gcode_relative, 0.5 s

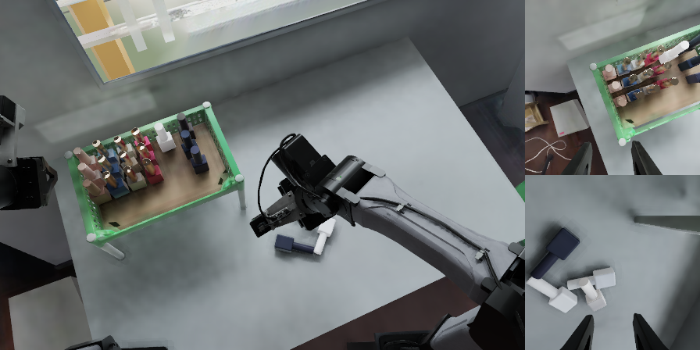R 288 -56 130, 26 17 -95, 83 47 31, 38. L 277 350 327, 49 -2 -87, 0 -100 2, 38. Camera 31 23 878, 39 -2 -92, -5 -100 0

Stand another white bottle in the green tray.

T1 G91 G1 X3.6 Y-10.2 Z-14.7 A-5.1 B2.7 C6.6 S39.1
T2 G91 G1 X0.0 Y0.0 Z0.0 A0.0 B0.0 C0.0 S37.4
